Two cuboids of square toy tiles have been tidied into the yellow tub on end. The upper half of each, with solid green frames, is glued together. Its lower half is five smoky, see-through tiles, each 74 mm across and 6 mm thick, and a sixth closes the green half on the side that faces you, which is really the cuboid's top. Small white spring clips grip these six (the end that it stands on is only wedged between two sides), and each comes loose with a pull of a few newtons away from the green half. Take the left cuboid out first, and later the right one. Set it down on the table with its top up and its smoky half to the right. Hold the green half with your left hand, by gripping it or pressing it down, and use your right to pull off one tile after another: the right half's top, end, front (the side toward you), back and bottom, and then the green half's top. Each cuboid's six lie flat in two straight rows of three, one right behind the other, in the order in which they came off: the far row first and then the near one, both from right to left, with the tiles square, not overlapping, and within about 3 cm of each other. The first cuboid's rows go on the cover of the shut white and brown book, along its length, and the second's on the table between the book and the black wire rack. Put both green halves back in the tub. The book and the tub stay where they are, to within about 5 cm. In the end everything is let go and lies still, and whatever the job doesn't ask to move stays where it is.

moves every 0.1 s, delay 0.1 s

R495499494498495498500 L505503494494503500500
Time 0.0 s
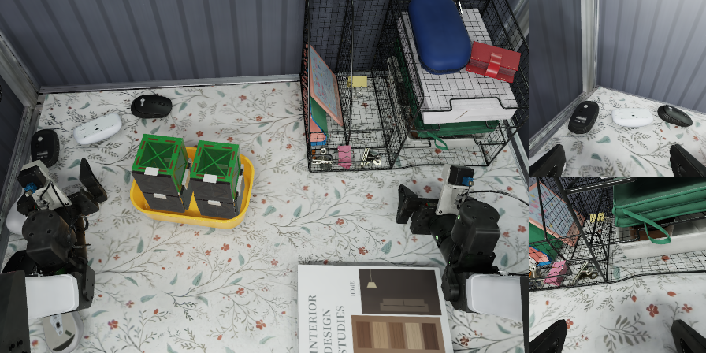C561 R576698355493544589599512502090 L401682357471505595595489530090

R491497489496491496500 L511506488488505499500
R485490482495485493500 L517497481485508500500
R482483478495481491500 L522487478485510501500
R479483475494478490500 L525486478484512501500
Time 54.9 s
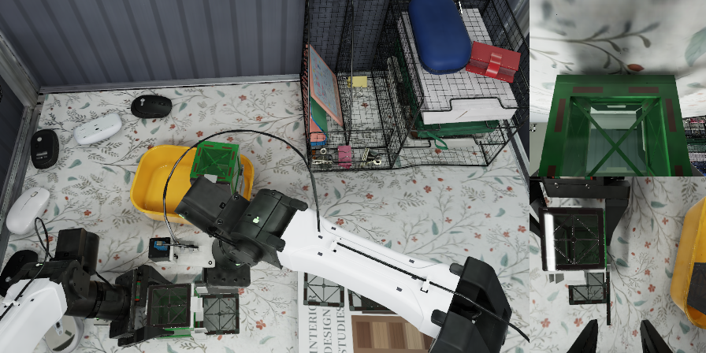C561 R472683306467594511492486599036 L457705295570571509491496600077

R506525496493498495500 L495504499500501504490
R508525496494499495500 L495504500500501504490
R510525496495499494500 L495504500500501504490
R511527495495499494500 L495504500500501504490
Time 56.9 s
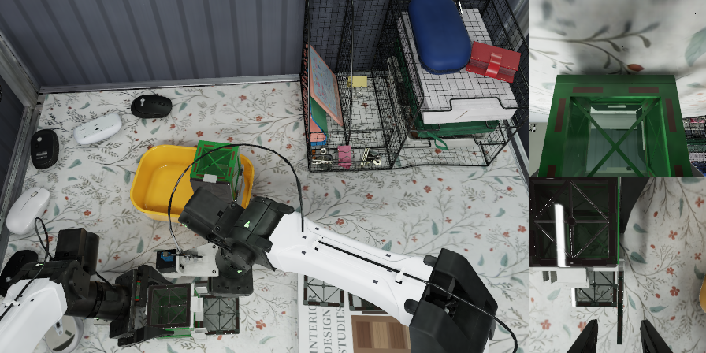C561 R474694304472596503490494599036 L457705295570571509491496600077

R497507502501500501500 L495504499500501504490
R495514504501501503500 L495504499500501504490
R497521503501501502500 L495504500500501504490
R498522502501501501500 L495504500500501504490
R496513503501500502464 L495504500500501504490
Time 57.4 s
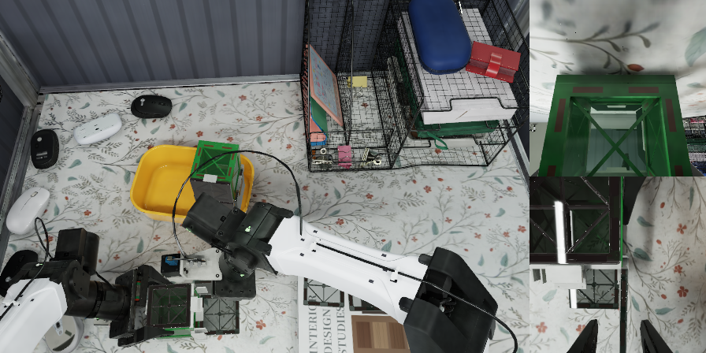C561 R475699303474596502490496599036 L457705295570571509491496600077

R494505504501500502464 L495504500500501504490
R493499504502500503485 L495504500500501504490
R494499501501500502495 L495504500500500504490
R493499501501500502495 L495504500500500504490
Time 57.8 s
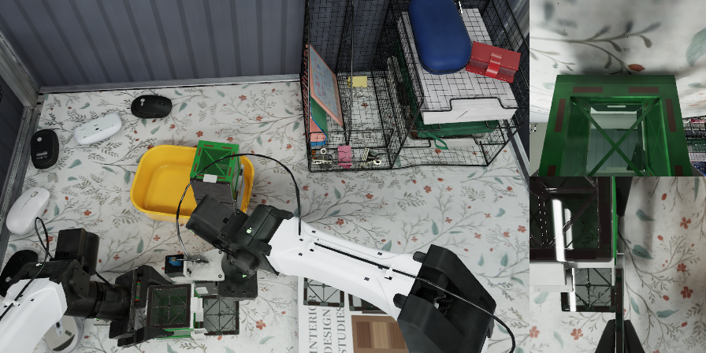C561 R476701304474597502491496599006 L457705295570571509491496600077

R494499501501500502494 L495504499500500504490
R500494502502499503494 L495504499500500504490
R506488503503497505494 L495504499500500504490
R514488503503497504494 L495504499500500504490
R521487502503497503494 L495504499500500504490
R533480501503499499494 L495504499500500504490
R544472500503500496494 L495504499500500504490
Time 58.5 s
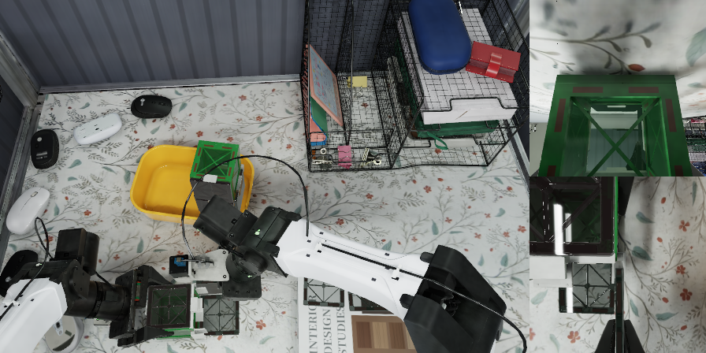C561 R476702304469595502489494599006 L457705295570571509491496600077

R554465502504508492494 L495504499500500504490
R559461505506516489494 L495504500499500504490
R558461504507520488494 L495504499499500504490
R551464504508522490494 L495504499500500504490
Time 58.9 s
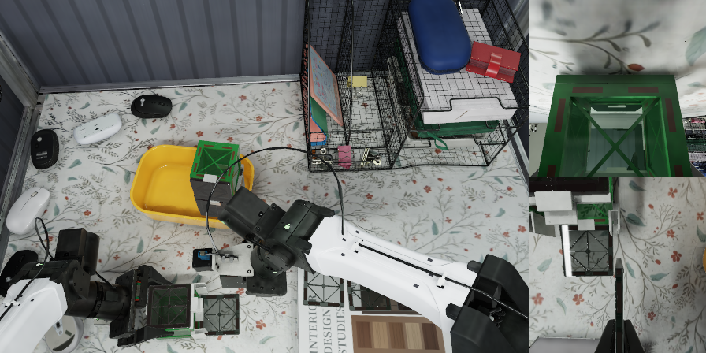C561 R489694305474596507495492600006 L457705295570571509492496600077

R550471501508524490494 L495504500500500504490
R550474501508525490494 L495504499500500504490
R549477499508526491494 L495504499500500504490
R547478498509527492494 L495504499500500504490
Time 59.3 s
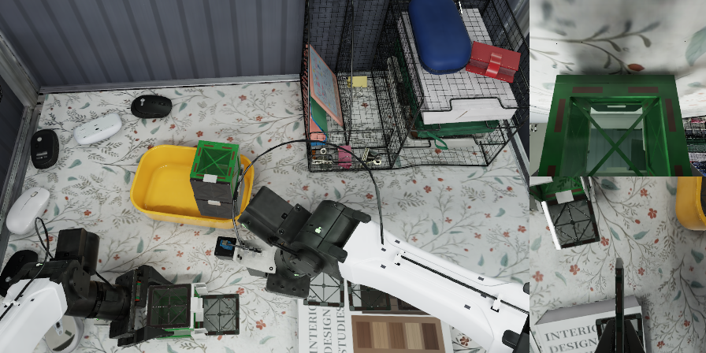C561 R501687306485597517514485598006 L457705295570571509492496600077

R547482497509528492494 L495504499500500504490
R546484495510528492494 L495504499500500504490
R545488494510528492494 L495504499500500504490
R546490493510528492494 L495504499500500504490
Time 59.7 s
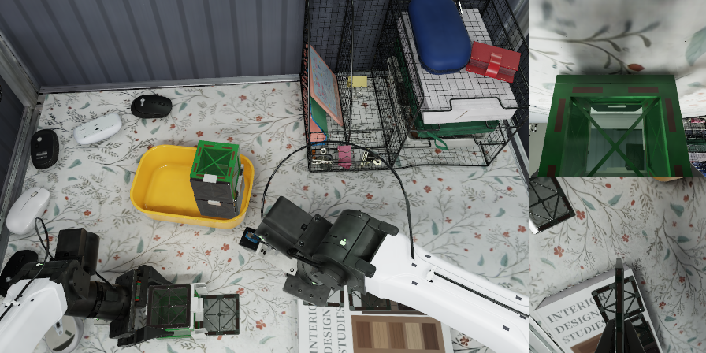C561 R512683305497597525536477590006 L457705295569571509492496600077

R548491493511528492494 L495504499500500504490
R549490492512528491494 L495504499500500504490
R550490491512528491494 L495504499500500504490
R550490491513528491494 L495504499500500504490
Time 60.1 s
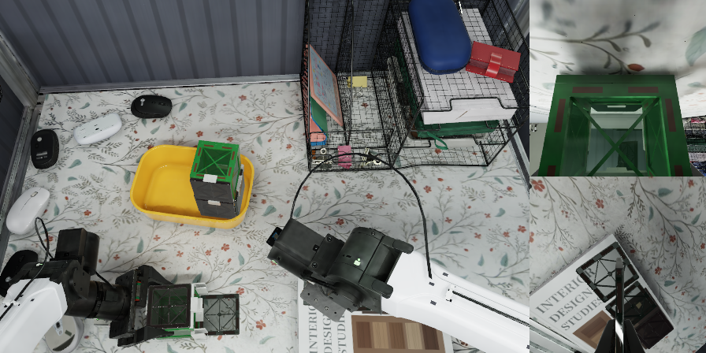C561 R524684303511595530555468578006 L457705295569571509492496600077

R551492490513529490494 L495504499500500504490
R551492489513528490494 L495504499500500504490
R551493488513528490494 L495504499500500504490
R551494487514528489494 L495504499500500504490
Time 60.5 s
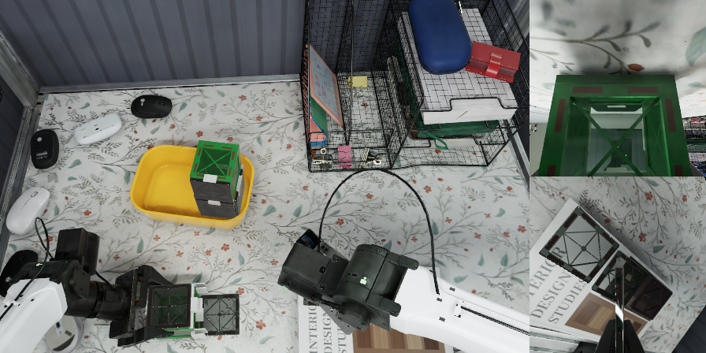C561 R536684299527591532569458559006 L457705295569571509492496600077

R551496485514527489494 L495504499500500504490
R551497484514527489494 L495504499500500504490
R550499482514527489494 L495504499500500504490
R549500481515526489494 L495504499500500504490
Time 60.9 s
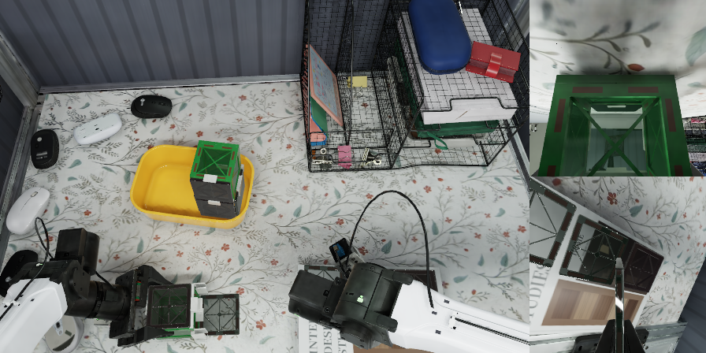C561 R548687293544585529577448537006 L457705295569571509492496600077

R537496487513519492494 L495504499500500504490
R533496488512516493494 L495504499500500504490
R530496490511514494494 L495504499500500504490
R531498488510513493494 L495504499500500504490
